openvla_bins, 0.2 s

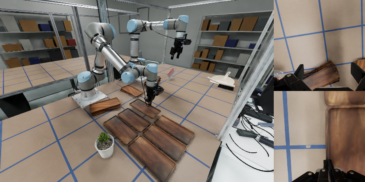R 108 106 894, 0 87 50, -69 36 -62, 6. L 344 -292 988, -7 86 51, -77 27 -57, 87. Camera 592, 0 -87 -50

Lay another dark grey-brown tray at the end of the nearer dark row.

128 135 132 128 128 128 1 128 128 128 128 128 128 255
